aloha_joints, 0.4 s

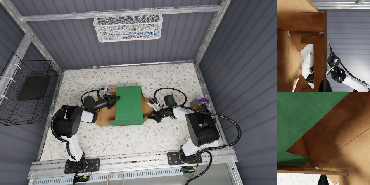R joints 12 95 38 -11 -53 -23, 262 -115 43, 7 83 -55, 74 -41 -53, 0. L joints -13 116 40 75 59 -89, 376 75 123, 33 -95 -1, 0 -2 100, 3. Camera -87 -37 962, 51 -2 -86, -7 -100 -1
[-0.219, 2.022, 0.704, 1.304, 1.023, -1.558, 0.03, 0.202, 1.650, 0.665, -0.189, -0.929, -0.410, 0.00]

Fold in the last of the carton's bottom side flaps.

[-0.220, 2.038, 0.700, 1.274, 1.023, -1.562, 0.00, 0.280, 1.684, 0.703, -0.068, -0.895, -0.296, 0.00]
